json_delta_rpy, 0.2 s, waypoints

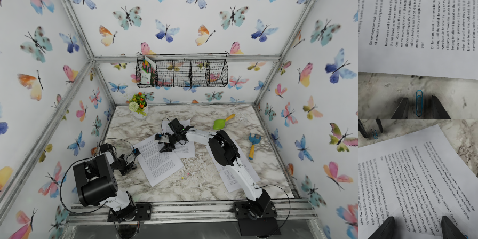R 358 177 16, -11 76 -64, 99 16 2, 60. L 237 333 15, 30 -40 -87, -81 -58 -1, 30. Camera -122 73 873, 63 -2 -77, -2 -100 0

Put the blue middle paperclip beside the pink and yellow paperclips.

{"right": {"position": {"x": -0.6, "y": -5.7, "z": -12.6}, "rotation": {"roll": -2.5, "pitch": -0.1, "yaw": -0.5}, "grip": 0.63}, "left": {"position": {"x": -4.8, "y": -2.7, "z": -8.0}, "rotation": {"roll": -0.4, "pitch": 0.9, "yaw": 0.3}, "grip": 0.32}}
